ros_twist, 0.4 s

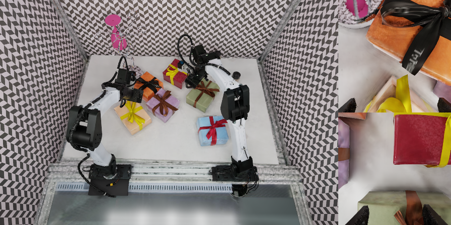R 467 -93 112, 16 27 -95, 84 -55 -1, 62. L 387 221 102, 46 -10 -88, -22 -98 0, 94. Camera -184 20 1004, 46 0 -89, 1 -100 0

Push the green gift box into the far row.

right_twist: {linear: {x: 0.005, y: 0.011, z: -0.102}, angular: {x: 0.00, y: 0.01, z: 0.00}}
right_gripper: {position: 0.062}
left_twist: {linear: {x: -0.030, y: 0.002, z: -0.085}, angular: {x: 0.00, y: 0.01, z: 0.00}}
left_gripper: {position: 0.094}
